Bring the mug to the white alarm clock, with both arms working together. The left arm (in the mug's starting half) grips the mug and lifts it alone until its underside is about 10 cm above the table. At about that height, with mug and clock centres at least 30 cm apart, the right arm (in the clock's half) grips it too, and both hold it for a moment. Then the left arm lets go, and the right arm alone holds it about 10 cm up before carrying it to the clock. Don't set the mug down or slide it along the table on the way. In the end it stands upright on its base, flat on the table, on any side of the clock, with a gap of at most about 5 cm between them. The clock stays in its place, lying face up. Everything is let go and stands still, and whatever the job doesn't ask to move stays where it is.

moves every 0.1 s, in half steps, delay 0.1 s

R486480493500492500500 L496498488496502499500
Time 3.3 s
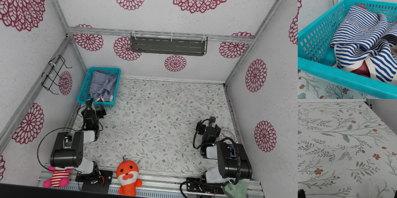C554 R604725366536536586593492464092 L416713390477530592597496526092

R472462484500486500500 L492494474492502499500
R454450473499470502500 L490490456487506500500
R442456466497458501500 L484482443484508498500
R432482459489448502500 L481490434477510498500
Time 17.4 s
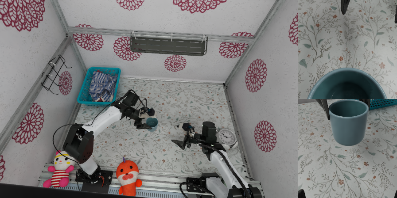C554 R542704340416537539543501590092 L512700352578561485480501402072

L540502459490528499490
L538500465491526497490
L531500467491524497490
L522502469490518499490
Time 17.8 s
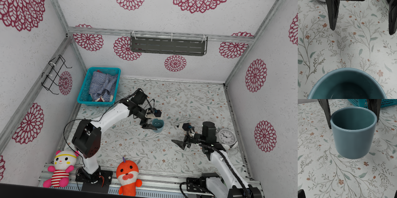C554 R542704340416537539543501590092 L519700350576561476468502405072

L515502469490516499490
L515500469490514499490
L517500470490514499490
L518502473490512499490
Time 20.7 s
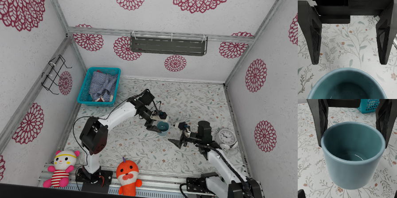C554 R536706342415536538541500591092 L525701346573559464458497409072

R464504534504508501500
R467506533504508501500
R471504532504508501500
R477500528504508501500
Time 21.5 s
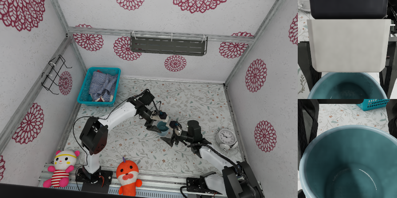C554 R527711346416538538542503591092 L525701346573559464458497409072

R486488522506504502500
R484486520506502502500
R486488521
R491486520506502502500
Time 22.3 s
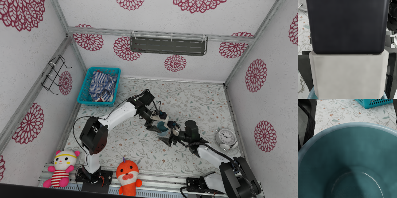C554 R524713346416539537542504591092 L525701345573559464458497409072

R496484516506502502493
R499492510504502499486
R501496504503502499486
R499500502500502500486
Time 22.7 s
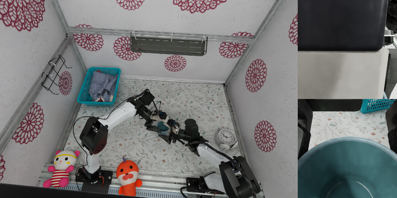C554 R524710348416537539543502590078 L525701346573559464458497409072

R500500500500500500486
R500500500500500500486
R500500500500500500493
R500500500500500500493
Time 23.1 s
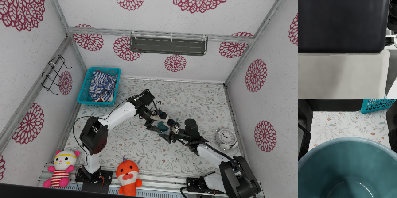C554 R524710348416537539543502590072 L525701346573558465458498409072

R500500500500500500493
hold
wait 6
L498500499500500500520
L498500499500500500520
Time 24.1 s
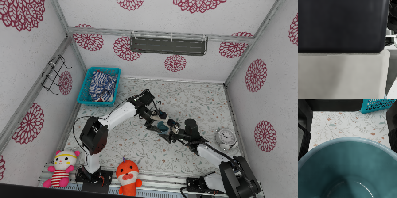C554 R524710348416537539543502590072 L525701346573558465458498409074

L499500497500500500515
hold
hold
hold
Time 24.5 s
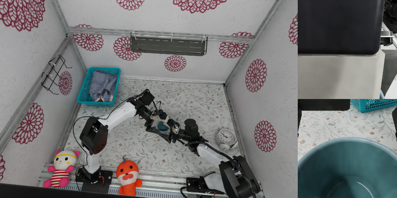C554 R524711349416537540543502590072 L525701346573559464458498409091

L490494499499500502500
L481490500497502503500
L461474503494502504500
L443456511494502504500
L431438526
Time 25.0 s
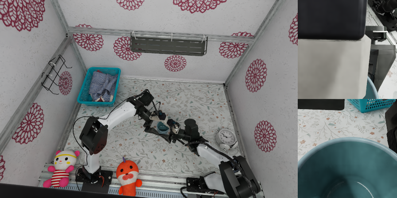C554 R524711349416537540543502590072 L522701345571560463457494410091

L428430529
L443446516
L458458510499504496500
L468472512502506494500
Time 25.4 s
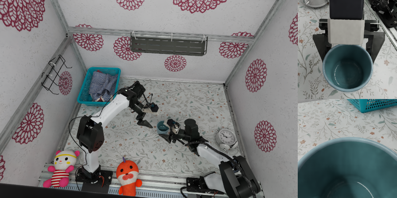C554 R524711349416537540543502590072 L513691351572560465459496409091

R522498497500510500490 L480478510501504496500
R544498497500518500490 L488482509
R561500494500534500490 L495494502
R570506500499548497490
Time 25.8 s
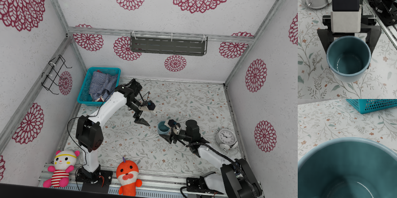C554 R526709347417536542546502589072 L510689353572560466458499409091

R571512502497556497490
R573514509497560497490 L499498502
R576514512496564499490 L501498504
R580516514494566498490 L499498504
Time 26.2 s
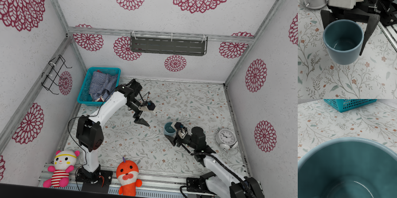C554 R535709346428536560564501576072 L510689352572560465457498410091

R579516511496566499490
R581516512497568497490
R583518511497568497490
R588516510495570496490
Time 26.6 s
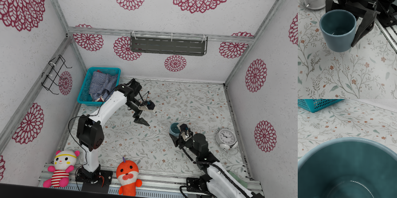C554 R544709345446536576582502557072 L510688353572559464457497410091

R590516509497570497490
R593516508497572497490
R593518506498572495490
R596516505499572496490
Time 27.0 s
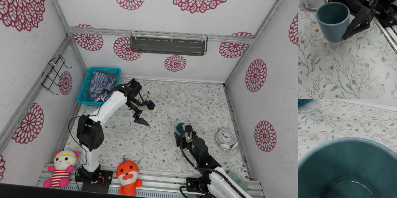C554 R553710345469537587594502533072 L510688353572559464457497410091

R599512504501574496490
R599508502503574497490
R598508499503574497490
R599502497506574496490
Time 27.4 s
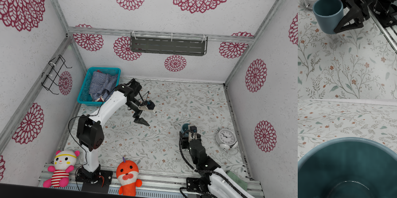C554 R562712345494539592600502506072 L510688353572559464457497410091

R597500497504574495490
R595494496506572496490
R593486495510572495490
R591482494512572496490
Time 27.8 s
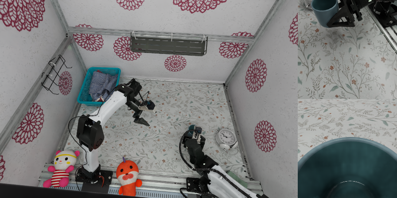C554 R573715344520542588597500477072 L510688353572559464457497410091

R592486493511574493490
R591488488509574493490
R592488486510572491490
R589490483510568489490
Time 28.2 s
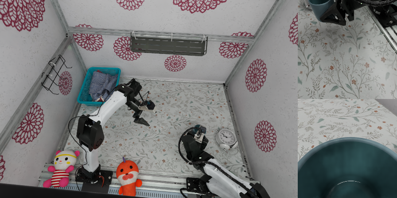C554 R581716344544543579587500452072 L510688353572559464457497410091

R577486481510556489490
R567486479509548486490
R560484481510542484490
R557486482506540483490
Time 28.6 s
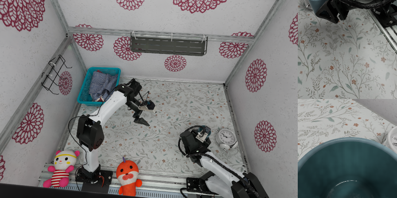C554 R588718343559544568575503434072 L510688353572559464457497410091

R554486481505536480490
R547482483505530480490
R545482482503526480490
R547482483503526480490
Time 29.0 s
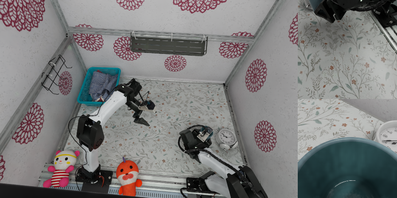C554 R591719343565544561567504426072 L510688353572559464457497410091

R549484482502526477490
R542482483502522477490
R536480483502518477490
R531476484502516477490
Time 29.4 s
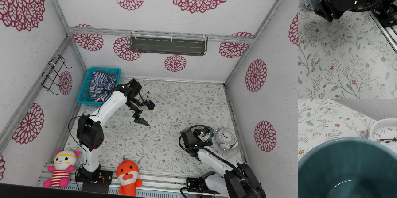C554 R593720342568545558563504422072 L510688353572559464457498410091

R531476486500514477490
R531476486500514477490
R531476484500514477490
R528478487500512477490
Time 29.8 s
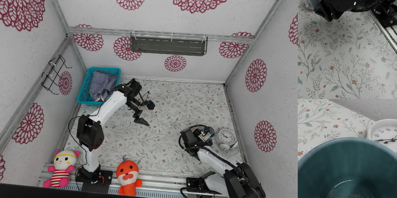C554 R594720342570544556561504421072 L510688353572559464457498410091

R521480488500510481490
R515482493503508486490
R510486495503504491490
R508490496502502494490
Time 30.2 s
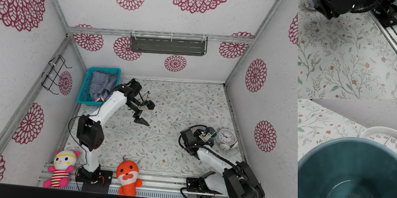C554 R597718341575539553558499419072 L510688353572559464457498410091

R503496497
hold
hold
hold
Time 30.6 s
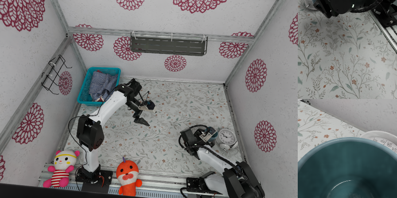C554 R597717340576537553557499418072 L510688353572559464457498410091

hold
hold
R498504499
R500504500
R502516518507500505490
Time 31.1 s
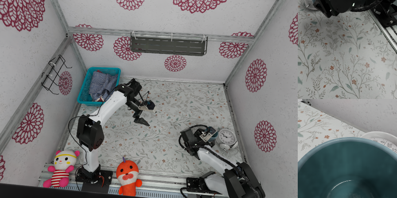C554 R597717340576537553557499418072 L510688353572559464457498410091

R506526536516498508490
R511544536513498507490
R506552530507496505490
R499550527504494506490
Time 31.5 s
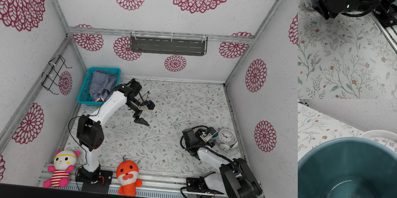C554 R600721342578535552556500417072 L510688353572559464457498410091

R494548523506494506490
R493546519506496508490
R493544514506496508490
R493540514506496508490
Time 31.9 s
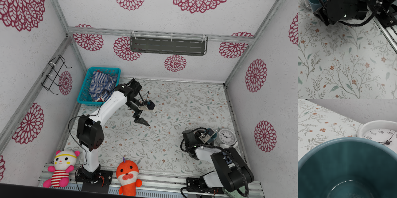C554 R601728343578535552556498417072 L510688353572559464457498410091

R494538511504496508490
R495534509504496508490
R495530509502498507490
R495528507502498507490
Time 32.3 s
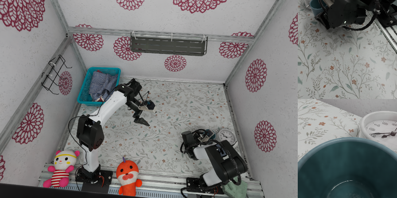C554 R601733343578534553557497418072 L510688353572559464457498410091

R496526505500498506490
R496520505502498507490
R496514505502498507490
R495512502502498507490
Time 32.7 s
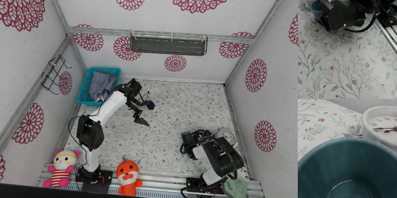C554 R601735344578535552557497418072 L510688353572559464457498410091

R495512502500498506490
R495512502500498506521
R495512502500498506521
R497512503500498506515
